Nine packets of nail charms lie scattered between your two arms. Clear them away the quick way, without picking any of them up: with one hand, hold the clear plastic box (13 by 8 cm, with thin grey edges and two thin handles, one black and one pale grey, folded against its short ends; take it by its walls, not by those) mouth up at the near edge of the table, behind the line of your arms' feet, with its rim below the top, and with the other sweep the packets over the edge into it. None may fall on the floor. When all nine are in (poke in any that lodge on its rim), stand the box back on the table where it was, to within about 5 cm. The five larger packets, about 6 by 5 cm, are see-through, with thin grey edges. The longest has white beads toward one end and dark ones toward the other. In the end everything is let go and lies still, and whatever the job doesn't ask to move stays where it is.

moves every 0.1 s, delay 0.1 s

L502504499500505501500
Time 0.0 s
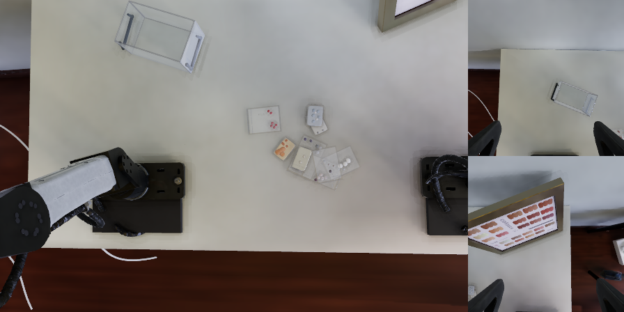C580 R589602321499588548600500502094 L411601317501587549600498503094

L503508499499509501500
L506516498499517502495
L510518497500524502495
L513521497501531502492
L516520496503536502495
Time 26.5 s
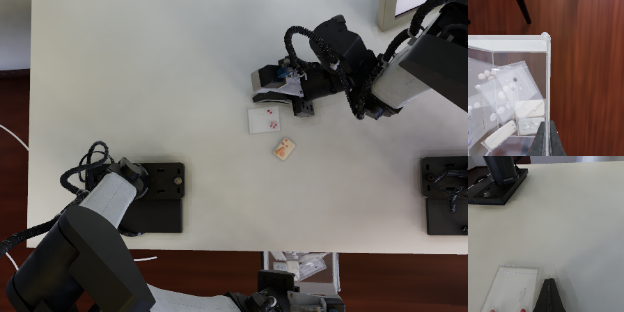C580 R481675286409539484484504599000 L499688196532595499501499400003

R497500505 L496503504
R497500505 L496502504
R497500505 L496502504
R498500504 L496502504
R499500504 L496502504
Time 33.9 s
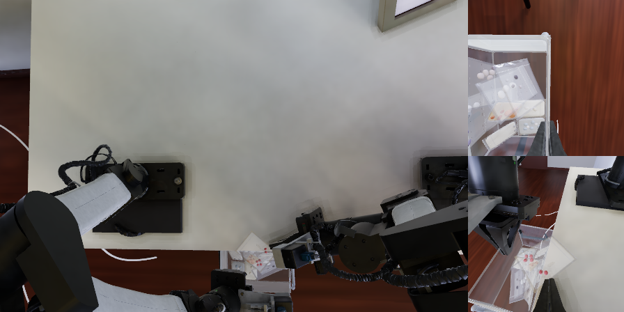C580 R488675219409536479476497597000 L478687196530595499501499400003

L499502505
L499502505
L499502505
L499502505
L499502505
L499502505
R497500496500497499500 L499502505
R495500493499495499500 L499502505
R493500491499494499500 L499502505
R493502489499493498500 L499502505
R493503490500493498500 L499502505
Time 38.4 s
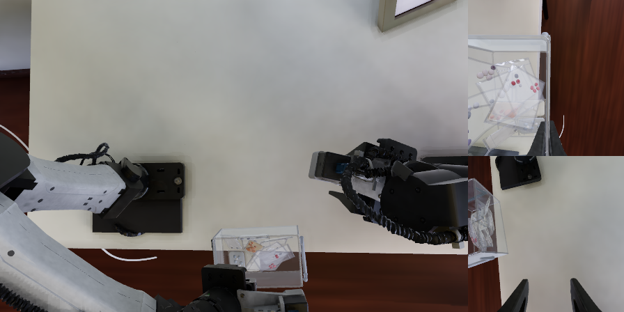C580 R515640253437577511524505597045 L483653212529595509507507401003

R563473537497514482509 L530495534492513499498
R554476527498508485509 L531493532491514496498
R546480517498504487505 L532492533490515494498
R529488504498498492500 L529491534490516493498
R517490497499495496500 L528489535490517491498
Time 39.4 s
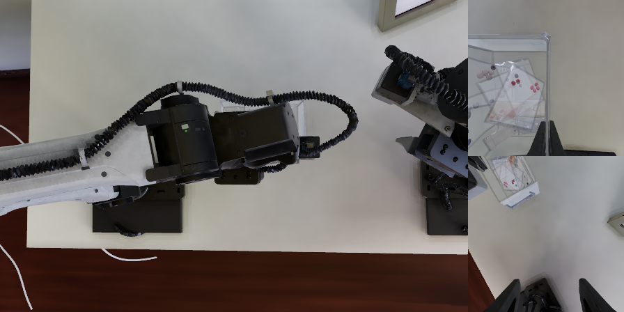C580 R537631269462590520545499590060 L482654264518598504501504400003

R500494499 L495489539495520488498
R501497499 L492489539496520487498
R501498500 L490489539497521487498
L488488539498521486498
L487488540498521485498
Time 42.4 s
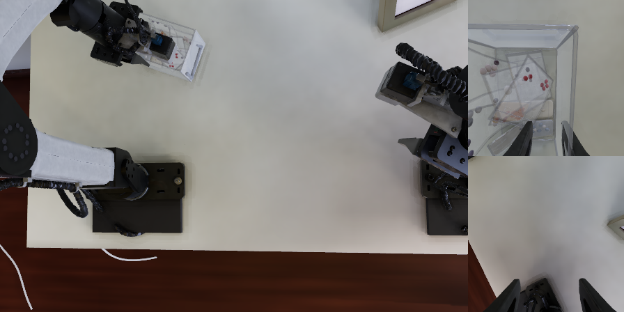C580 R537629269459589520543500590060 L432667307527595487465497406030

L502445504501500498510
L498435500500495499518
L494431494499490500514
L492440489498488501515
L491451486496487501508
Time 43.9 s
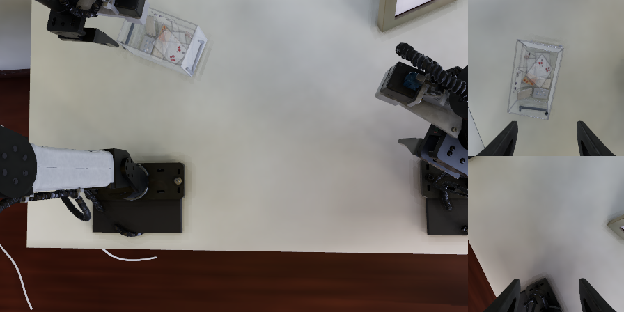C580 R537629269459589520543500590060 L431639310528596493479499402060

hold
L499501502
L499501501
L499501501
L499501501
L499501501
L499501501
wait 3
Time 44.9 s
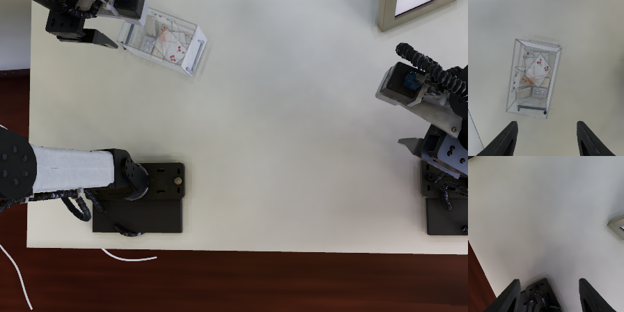C580 R537629269459589520543500590060 L430639309528596492479498402060

hold
hold
hold
hold
hold
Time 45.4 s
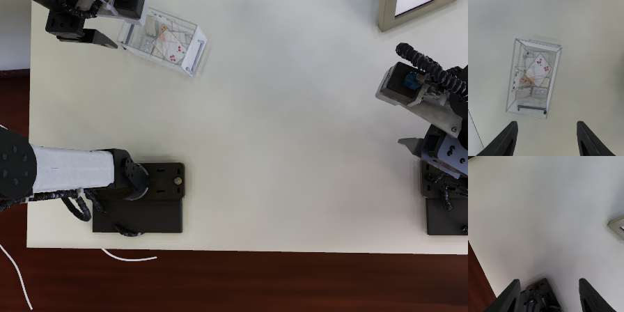C580 R537629269459589520543500590060 L430639309527596492479498402060

hold
hold
hold
hold
hold
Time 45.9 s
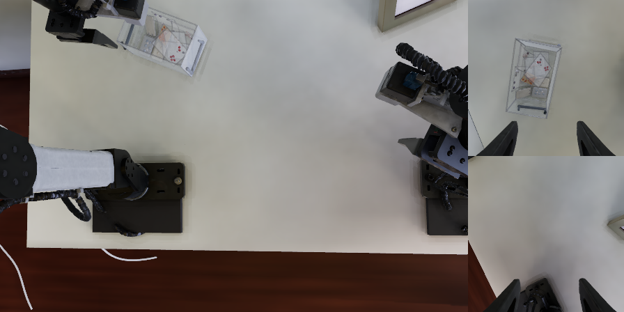C580 R537629269459589520543500590060 L430639309527596492479498402060

done
